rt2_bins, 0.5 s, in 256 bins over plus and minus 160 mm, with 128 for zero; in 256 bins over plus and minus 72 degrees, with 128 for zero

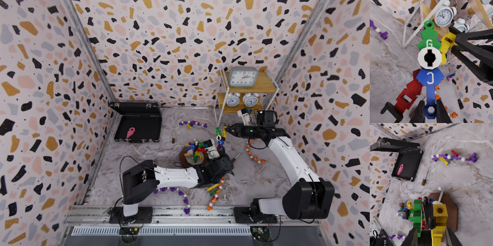R 349 -184 244, 48 68 -55, 29 -72 -63, 30. L 259 -140 202, 88 -39 -27, -11 -72 69, 15. Camera -129 62 879, 64 -2 -77, 0 -100 2

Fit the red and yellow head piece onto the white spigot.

0 128 128 128 128 128 128 173 128 127 128 128 128 128 255
